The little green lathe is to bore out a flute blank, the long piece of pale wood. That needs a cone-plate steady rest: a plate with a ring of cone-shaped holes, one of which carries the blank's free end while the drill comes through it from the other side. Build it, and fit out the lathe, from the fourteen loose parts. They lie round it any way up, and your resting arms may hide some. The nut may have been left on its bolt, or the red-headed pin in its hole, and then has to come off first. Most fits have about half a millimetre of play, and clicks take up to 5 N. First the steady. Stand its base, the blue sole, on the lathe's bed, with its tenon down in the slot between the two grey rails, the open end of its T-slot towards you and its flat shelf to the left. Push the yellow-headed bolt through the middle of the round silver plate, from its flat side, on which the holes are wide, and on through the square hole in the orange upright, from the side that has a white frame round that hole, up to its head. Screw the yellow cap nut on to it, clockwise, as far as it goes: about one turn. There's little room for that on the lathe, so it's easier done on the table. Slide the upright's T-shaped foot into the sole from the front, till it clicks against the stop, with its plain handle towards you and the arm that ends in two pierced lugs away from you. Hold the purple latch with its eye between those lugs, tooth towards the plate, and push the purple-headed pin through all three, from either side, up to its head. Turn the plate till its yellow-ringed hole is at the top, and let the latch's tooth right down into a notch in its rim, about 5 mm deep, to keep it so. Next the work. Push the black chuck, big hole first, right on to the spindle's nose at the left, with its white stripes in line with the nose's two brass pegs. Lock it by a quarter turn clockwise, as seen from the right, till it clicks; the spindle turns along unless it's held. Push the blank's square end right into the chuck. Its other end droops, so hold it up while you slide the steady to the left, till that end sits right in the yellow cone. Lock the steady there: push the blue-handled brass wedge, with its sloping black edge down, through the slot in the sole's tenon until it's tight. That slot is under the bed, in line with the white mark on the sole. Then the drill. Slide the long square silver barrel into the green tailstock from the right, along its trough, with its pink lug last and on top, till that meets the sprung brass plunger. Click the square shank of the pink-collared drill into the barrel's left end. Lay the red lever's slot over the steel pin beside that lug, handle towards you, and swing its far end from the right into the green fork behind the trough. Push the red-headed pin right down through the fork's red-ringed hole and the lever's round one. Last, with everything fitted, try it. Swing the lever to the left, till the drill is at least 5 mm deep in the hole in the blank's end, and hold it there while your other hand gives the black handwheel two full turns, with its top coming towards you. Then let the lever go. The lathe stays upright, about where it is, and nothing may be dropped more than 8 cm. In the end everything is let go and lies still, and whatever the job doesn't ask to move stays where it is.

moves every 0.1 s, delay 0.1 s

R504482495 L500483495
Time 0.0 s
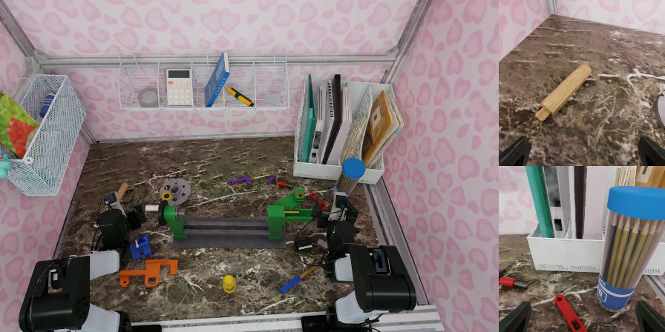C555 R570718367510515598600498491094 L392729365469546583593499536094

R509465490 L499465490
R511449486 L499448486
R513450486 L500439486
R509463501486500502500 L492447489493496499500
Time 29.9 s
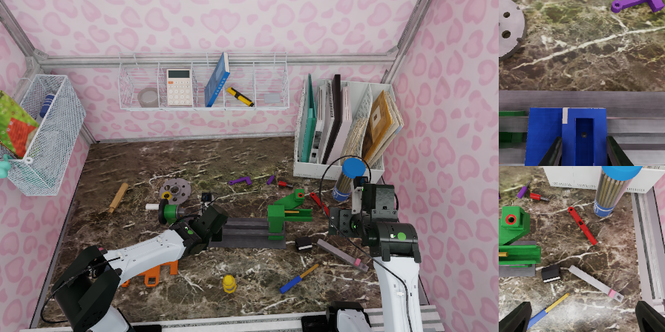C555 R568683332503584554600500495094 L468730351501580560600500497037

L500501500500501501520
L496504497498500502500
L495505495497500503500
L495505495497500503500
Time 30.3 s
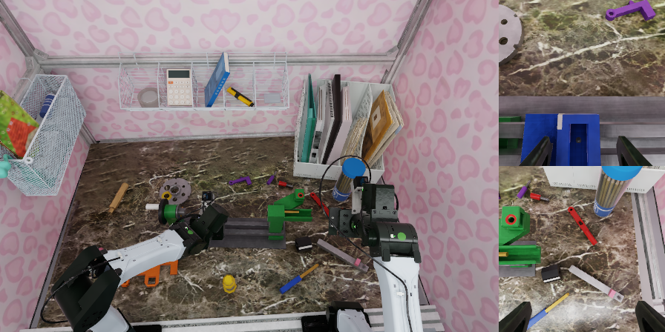C555 R568683332503584554600500495094 L469729352503578562600499496057

L495505495497500503500
L496504496498500502500
L497503497
L498502498
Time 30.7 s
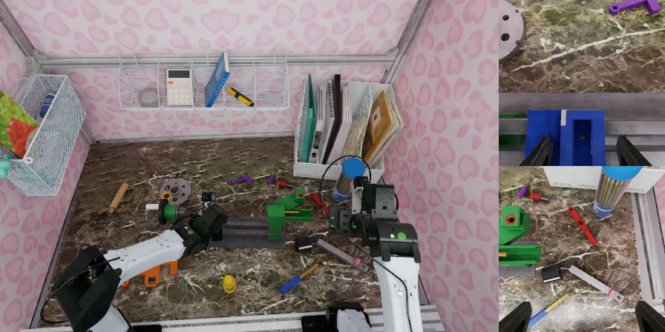C555 R568683332503584554600500495094 L468730351502580561600500496057

L499502499
hold
hold
R487506503496501503500 L499497496
R473511506492502506500 L499492492
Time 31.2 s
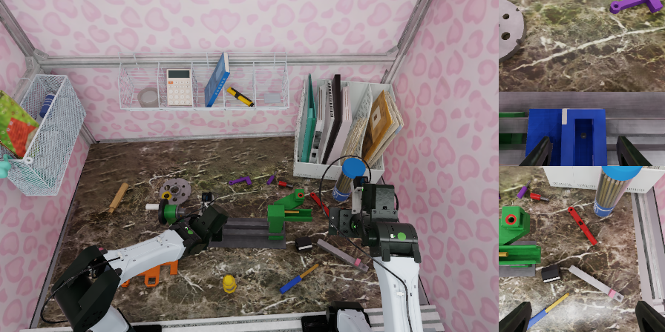C555 R568683333503584554600500495094 L468730351502580560600501496057

R462516508488503508500 L499487489
R462518504486507506490 L499482488
R465517500486511503490 L500478487
R466516496487512501494 L501477487
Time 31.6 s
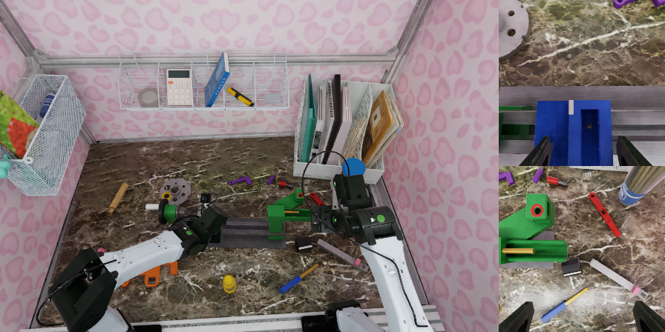C555 R554690334496591542600506497087 L467729349500581559600503496057

R468513492489513499491 L507476501497497498500
R468513490489513498491 L514475516494495498500
R468514488490513497495 L521473528491494498500
R469512486491513496491 L517487533488493498500
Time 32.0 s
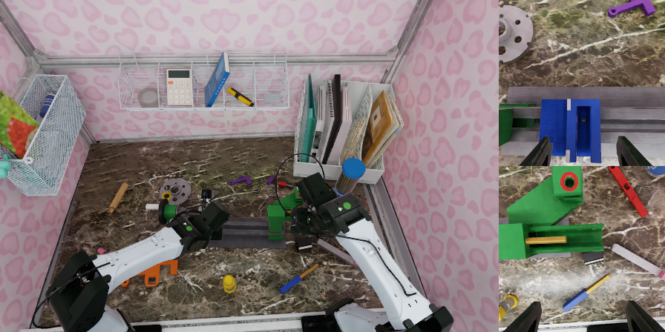C555 R541695331497596529599505491077 L469721351499581558600502497057

R469512485492513496491 L508501532485493499500
R469511484493512495495 L504508532484493500500
R469510483493512496491 L500510532485493499506
R469509482494511496491 L498509532486492498506
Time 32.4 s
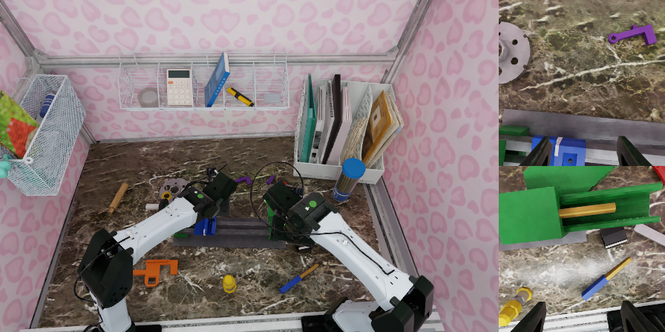C555 R528700326501598520599502485066 L472719365495587549600503506058

R469508482494511496494 L494510531487492497500
R469508480494511497495 L489512531488491497500
R468508479494511497500 L485515529489491497500
R468509477494510498500 L483516527489490497500
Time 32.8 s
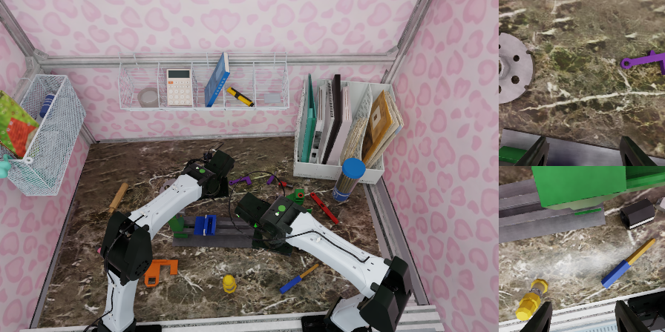C555 R515703320504599515598500478057 L468722378492591540599503515063

R467508476494509498500 L479516524490490497500
R467509476494509499500 L476515522491489497500
R466508476494509500500 L474515520491489497500
R466510477494509500500 L471513517492488497500
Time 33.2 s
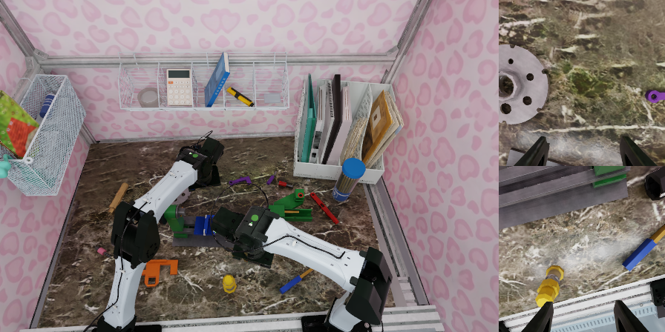C555 R503706313504600509596499473056 L459727388488594533597503526063

R464510478494508501500 L468512514493488497500
R463511480494508502500 L465512510492487497500
R468514483495506502500 L466505501493487497500
R475515486496505502500 L470500494495487496500
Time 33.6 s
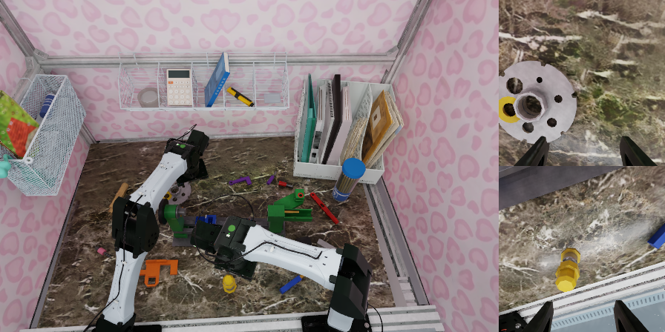C555 R491710306501600503594500467056 L446730394485595526593504538063

R481515489497504501500 L476496486495488496500
R485514491498503500500 L482492485496489495500
R491512494499502499500 L493482491500493495500
R497509495499501498500 L496476491502493494500
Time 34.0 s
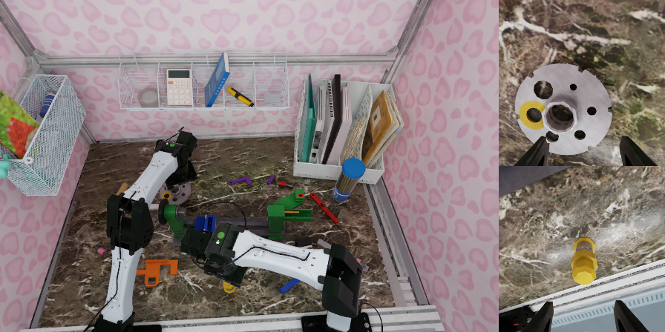C555 R485713303497600500593503464056 L436734392482597518588507547063

R501506497499501497500 L497477489501494494500
R504506496499500496500 L497481488500493494500
R505506496499500495500 L496483490499493494500
R505506496499500495500 L496485490499494494500
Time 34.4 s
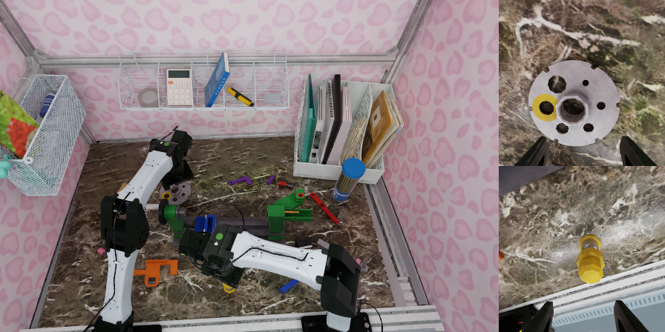C555 R483713302496600500593504463056 L434731390483597517586506551063

R505506497499500495500 L497485489499494494500
R505504498499500496500 L498484488499495494500
R505501499 L499482490500495494500
R504500500 L501483492500496495500
